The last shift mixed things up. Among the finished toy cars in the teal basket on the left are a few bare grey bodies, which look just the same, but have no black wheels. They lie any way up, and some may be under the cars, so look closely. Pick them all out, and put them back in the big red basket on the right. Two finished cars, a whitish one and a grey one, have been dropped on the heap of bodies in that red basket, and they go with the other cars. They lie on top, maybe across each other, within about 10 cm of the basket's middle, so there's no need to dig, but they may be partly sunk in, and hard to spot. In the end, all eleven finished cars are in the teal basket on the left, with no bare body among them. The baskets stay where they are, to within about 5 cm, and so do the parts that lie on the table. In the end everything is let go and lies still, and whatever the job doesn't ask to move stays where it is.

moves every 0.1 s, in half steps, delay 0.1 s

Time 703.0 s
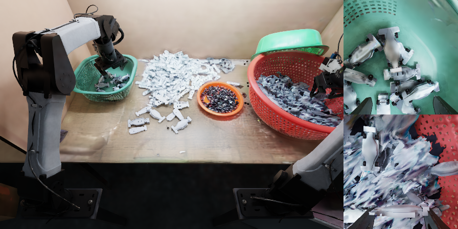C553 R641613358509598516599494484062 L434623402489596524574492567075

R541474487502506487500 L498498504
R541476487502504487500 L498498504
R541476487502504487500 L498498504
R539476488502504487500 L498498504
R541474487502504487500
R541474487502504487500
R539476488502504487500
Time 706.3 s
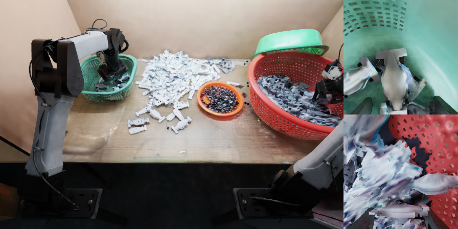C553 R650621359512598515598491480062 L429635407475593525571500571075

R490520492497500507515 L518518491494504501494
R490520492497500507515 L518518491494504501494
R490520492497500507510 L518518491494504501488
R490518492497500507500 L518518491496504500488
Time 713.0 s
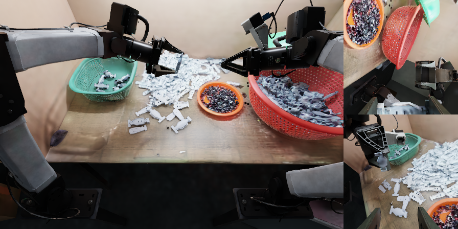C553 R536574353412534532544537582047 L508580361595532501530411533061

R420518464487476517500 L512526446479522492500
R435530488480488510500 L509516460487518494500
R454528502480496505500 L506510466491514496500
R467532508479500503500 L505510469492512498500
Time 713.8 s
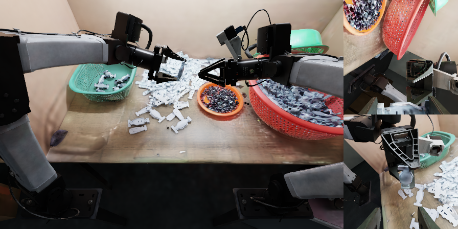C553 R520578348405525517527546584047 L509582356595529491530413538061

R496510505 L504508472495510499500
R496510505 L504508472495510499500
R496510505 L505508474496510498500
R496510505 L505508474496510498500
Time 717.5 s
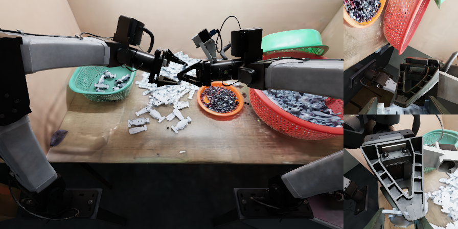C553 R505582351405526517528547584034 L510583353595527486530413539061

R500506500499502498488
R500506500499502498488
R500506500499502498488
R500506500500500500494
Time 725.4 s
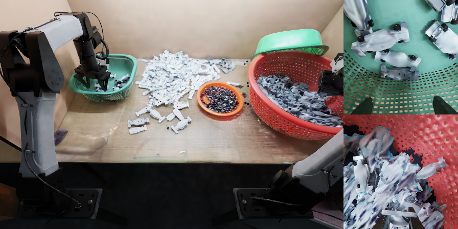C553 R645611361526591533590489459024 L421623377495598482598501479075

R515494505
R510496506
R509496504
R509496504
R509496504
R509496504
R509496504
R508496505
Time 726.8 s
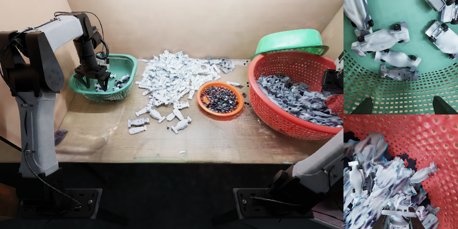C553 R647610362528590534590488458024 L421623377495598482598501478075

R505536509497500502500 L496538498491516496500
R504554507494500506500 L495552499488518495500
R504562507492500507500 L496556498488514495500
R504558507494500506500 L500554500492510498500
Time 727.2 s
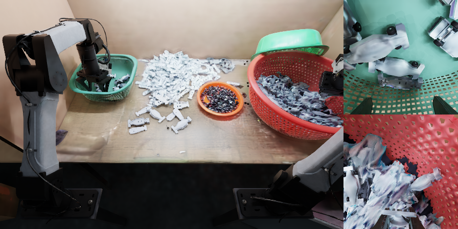C553 R649616364527591533590489458024 L420630376495597475596498471075

R503540505 L501540502495506499500
R501528502 L501526497
R499516498 L501516497
R496510498 L502510499
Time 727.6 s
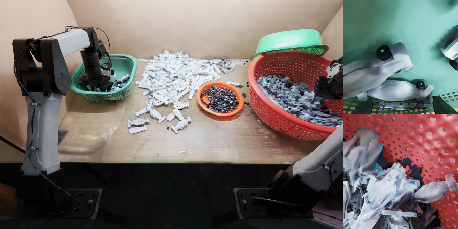C553 R650621365526591532590489458024 L420635376495596473595497469075

R495510496 L502510499
R495510496 L502510499
R495510496497500502523 L502510499
R495510496497500502523 L502510499
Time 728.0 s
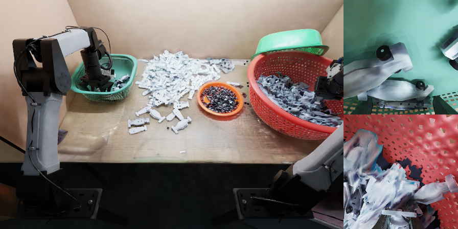C553 R650621365526591532590489458028 L420635376495596473595497469075

R495510496497500502513 L502510499
R495508496 L502510499
R496480498503500498500 L501510497
R498450501509500492500 L501510497
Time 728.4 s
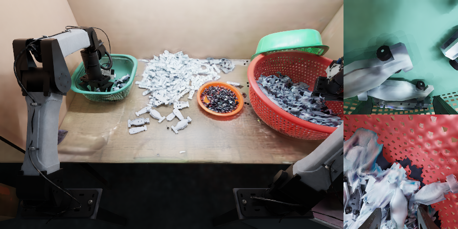C553 R650621365526591532590489458045 L420635376495596473595497469075

R498426501513500490500 L502510496
R500404500517500485500 L502510496
R498396501519500484500 L502510496
R497402499518500487500 L502510496
R496456498509500495500 L502510496
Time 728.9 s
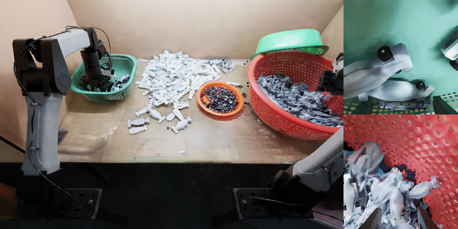C553 R650613366530588537589487457045 L420635376495596473595497469075

R496500498498500501500 L502510496
R496508498 L502510496
R496508498 L502510496
R496504498 L502510496
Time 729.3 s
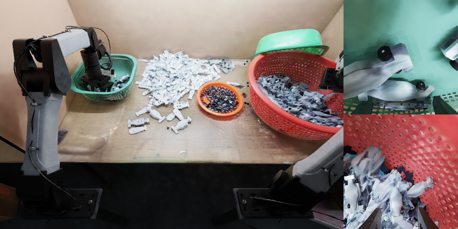C553 R650611366531587538589487457045 L420635376495596473595497469075

R496500498 L502510496
R495500499 L502510496
R495500499 L502510496
R495500499 L502510496
R495500499 L502510496
R495500499 L502510496
R496500498 L502510496
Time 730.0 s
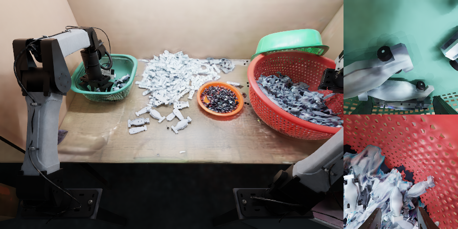C553 R650611366531587538589487457045 L420635376495596473595497469075

L502510496
L502510496
L502508496497500499494
L502508496497500499494
L502508496497500499488
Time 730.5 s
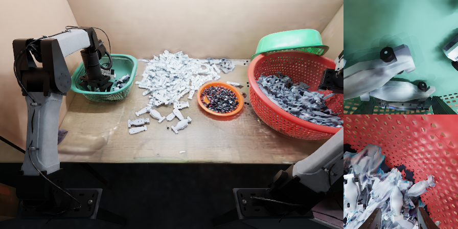C553 R650611366531587538589487457045 L420635376493596474595498469069

L504510495496500498488
L508508493495500496488
L508508493495500496488
L508492498500500496494
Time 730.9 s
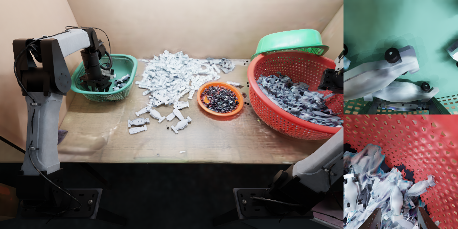C553 R650611366530588538589487457045 L419635376493596474595499469062

L508478502505500497494
L509470504507500496494
L508464505509500495504
L509458507510500497500
L509450507511500496500
L508438509516498495500
L507426512519498496500
L508410514523498496500
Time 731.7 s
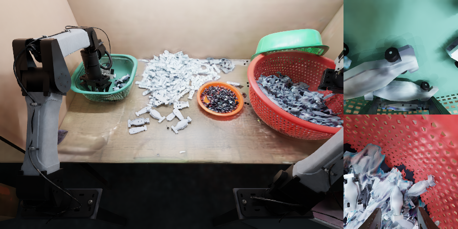C553 R650611366530588538589487457045 L419633377493597476595499468062

L508402514526498496500
L509440507514498496500
L508480498502498496500
L509494495
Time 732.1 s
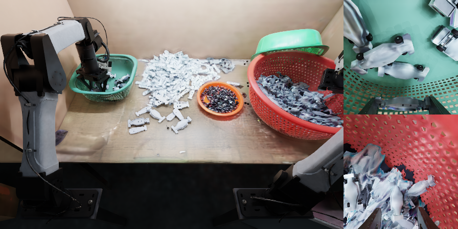C553 R650611366530588538589487457045 L419627379493598482595501468062

L509494495
L509494495
L509494495
L509494495
L509494495
L507494496
L506494499
L503494498
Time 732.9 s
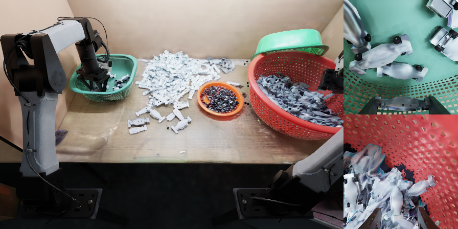C553 R650611366530588538589487457045 L420627379494598482595500468062

L503494498
L504494500
L502494499
L502496499
L503494498
L502494499
L502494499
L502494499
L503494501
L502494499
L503496501
L503496501
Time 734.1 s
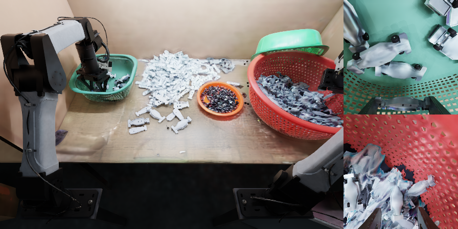C553 R650611365531587538589487457045 L420627378494598481595499468062

L503496501
L503496501
L503496501
L503496501
R498492501502500499500 L502488503504500500500
R498486501503500498500 L502480503506500499500
R496462500507496496500 L511448503513500495500
R491446501511494496500 L520418502522502489500
R470418501515482498500 L546378498535504477500
R448400503517470501500 L568352492542506466500
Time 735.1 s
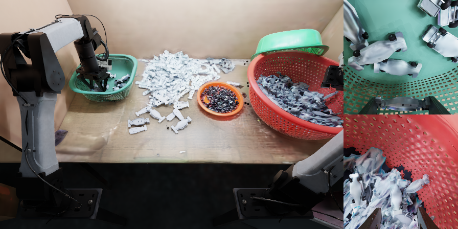C553 R648604364532585541590487458045 L422621378499599487595497469062

R418394514522452506500 L608356489543506451500
R396390529527438507500 L643376487540510441500
R372404551535426505500 L678408482528512434500
R353418569540420504500 L692426479518512429500
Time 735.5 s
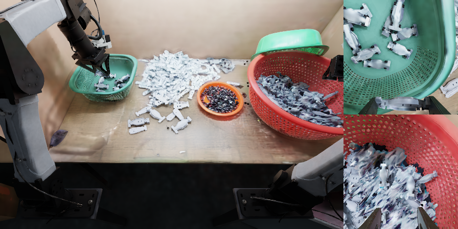C553 R635590363517582554597494478045 L439601379524596512591482462062

R327446573540414504500 L694426466509512425500
R316474566537412508500 L693416453503512424500
R308490549536412509500 L686402433499516424500
R307488536537412508500 L677390418496522423500
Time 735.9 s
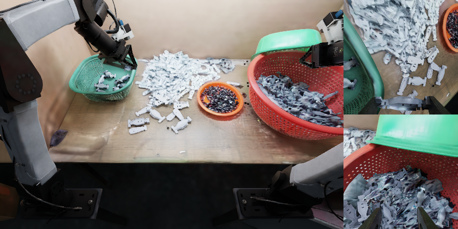C553 R608583374490569572598495519045 L469593377557581515576455454062

R303480513539412507500 L661390399488528426500
R301476498542410508500 L648394389480532428500
R305474477543412509500 L627424389472534437500
R310478462541412510500 L608450392466534446500
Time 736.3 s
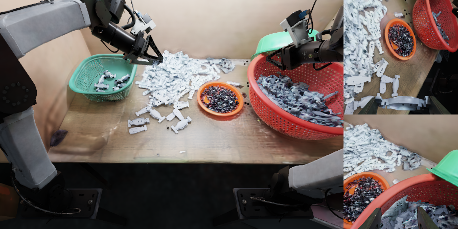C553 R578580375456553573581488557045 L494580365583556501548431447062

R320480440539414511500 L582484407462532460500
R326478427540414513500 L564504420460528468500
R339478410541414515500 L544510441468522477500
R347480396542414517500 L530522457470516485500
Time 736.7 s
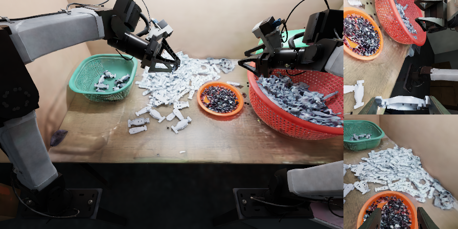C553 R551577365426536557552476582045 L506579354590539482527416453062

R364488393538420517500 L518518471479512492500
R378492393534426517500 L511510479488508495500
R398504419523442514500 L508506482492506498500
R411514441512454512500 L509504483493506497500
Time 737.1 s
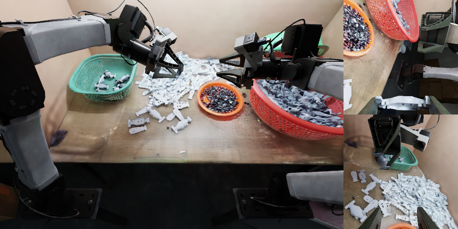C553 R533576351409523535525462589045 L507581353591536477524413458062

R430522472501472509500 L507504484495504499500
R440530494491484505500 L508506486495504499500
R456536505481492504500 L508506486495504499500
R468538509479498501500 L508506486496504498500
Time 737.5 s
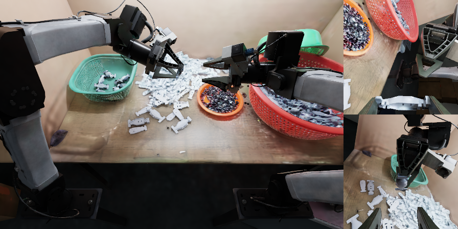C553 R521576346404517522512455588045 L507581352591536477524412459062

R483530510484500500500 L508506486496504498500
R489526509487500501500 L507506484496504498500
R492524507488500500500 L507508484495506499500
R492524507488498500500 L507506484497506499500
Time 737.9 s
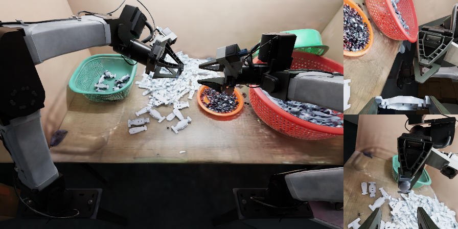C553 R519577346404517522513458590045 L507581353591535477524412459062

R492522507490498499500 L507506484497506499500
R491522505490498499500 L508504486
R491522505490498499500 L507504489
R491522505490498499500 L507502489
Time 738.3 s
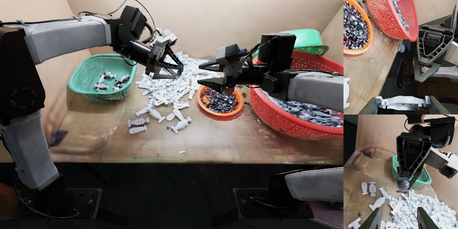C553 R519577346404517522513458590045 L507581352590535476524412460062

R491522505490498499500 L507502489
R491522505490498499500 L507502489
R494516506493498500500 L507502489
R498508504 L508502490
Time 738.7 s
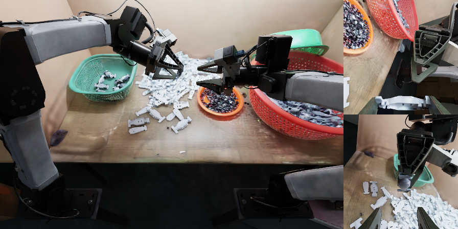C553 R519580347404518520512461591045 L507581352590536476524411461062

L507502489
L507502489
L507502489
L507502489
L507502489
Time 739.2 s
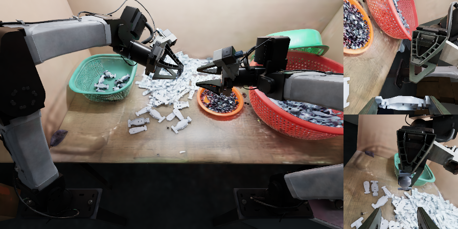C553 R519580347404518520512462592045 L507581352590536476524411460062

L507502491
R500496500 L505502492
R500496500 L502502496
R500496500
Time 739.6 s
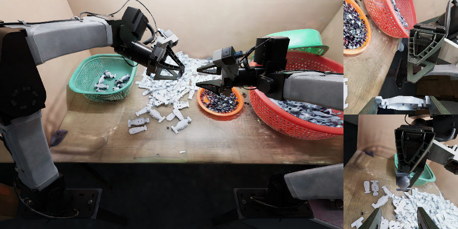C553 R518581347404519520512462592045 L508581351590535474523411459062

R500496500
R500496500
R500496500
R500494500
R490496503
R479498508
R462498514
R450500521
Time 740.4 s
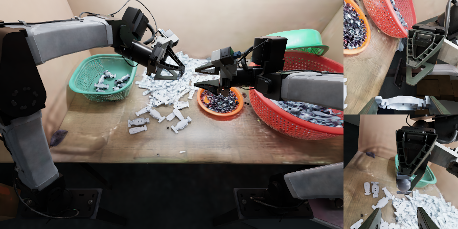C553 R516581347403518518510462592045 L508581351590535474522411459062

R445498526500506500500
R447496529502508499500
R460496526499510498500
R470494525499510498500
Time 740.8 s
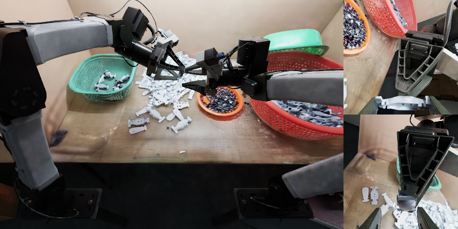C553 R506583349403518516509463592045 L508581351590535474522411459062

R483490522502510499494
R490488518504508500494
R495488515504506500488
R497488514504506500488
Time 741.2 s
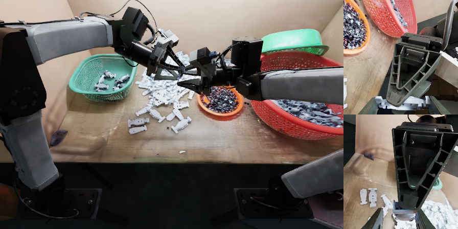C553 R505583350403519518510463593038 L508581351590535474522411459062

R497488511504504500488
R496490509503502501488
R496490505503502501488
R496490505503500501488
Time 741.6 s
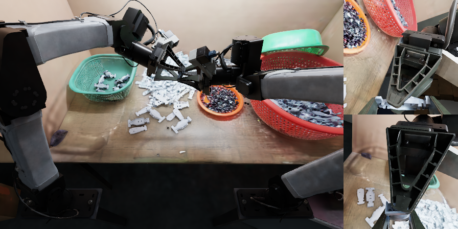C553 R505583351404519520512463592024 L508581350590535474523411460062

R496490505503500501494
R496490505503500501494
R496490505503500501494
R496490505503500501504
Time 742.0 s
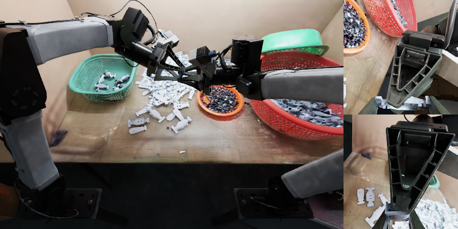C553 R505583351404519520512463592024 L508581350590535474523411460062

R496490505
R498490504
R497490502
R498490501
R498490501
R498490501
R498490501
R498490501
R498490501
R498492501
